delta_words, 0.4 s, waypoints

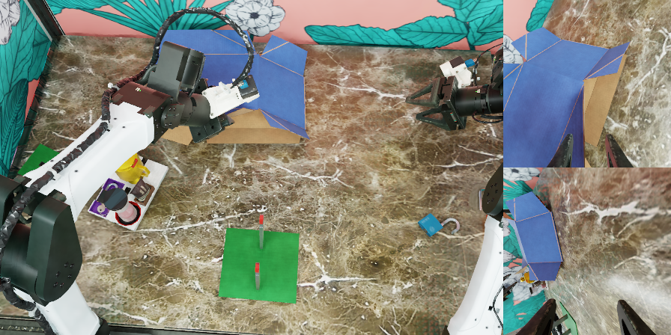R 336 794 501, -74 61 26, 58 79 -20, 56. L -67 718 445, 47 78 41, 32 27 -91, 32. Camera 873, -2 91 42, 100 2 0

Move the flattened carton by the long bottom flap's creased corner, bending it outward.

R right 0 tipaway 0 L right 8 down 6 away 20 tipaway 2 ccw 2 close 1
